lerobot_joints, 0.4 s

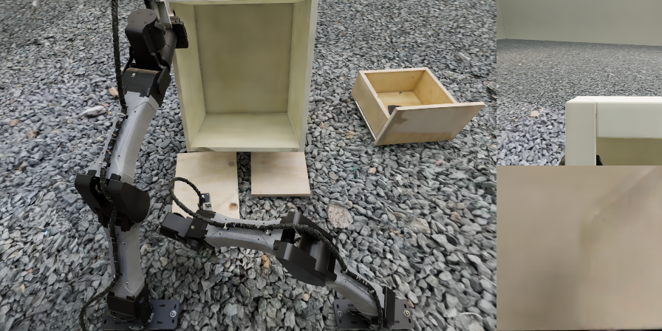R joints 71 137 111 -53 25 65, 230 143 14, 45 3 -89, 6 -100 0, 92. L joints -13 125 142 -12 -12 1, 617 210 483, 100 -1 9, -1 -100 1, 13. Camera -84 7 828, 57 1 -82, 0 -100 -2
{"right_j1.pos": 71.0, "right_j2.pos": 136.6, "right_j3.pos": 110.6, "right_j4.pos": -52.6, "right_j5.pos": 24.9, "right_j6.pos": 64.9, "right_grip.pos": 99, "left_j1.pos": -12.6, "left_j2.pos": 124.8, "left_j3.pos": 141.8, "left_j4.pos": -12.1, "left_j5.pos": -12.0, "left_j6.pos": 0.6, "left_grip.pos": 14}

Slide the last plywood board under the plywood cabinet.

{"right_j1.pos": 65.2, "right_j2.pos": 142.0, "right_j3.pos": 119.3, "right_j4.pos": -49.0, "right_j5.pos": 35.2, "right_j6.pos": 62.2, "right_grip.pos": 100, "left_j1.pos": -12.5, "left_j2.pos": 124.8, "left_j3.pos": 142.0, "left_j4.pos": -12.8, "left_j5.pos": -11.8, "left_j6.pos": 0.7, "left_grip.pos": 0}
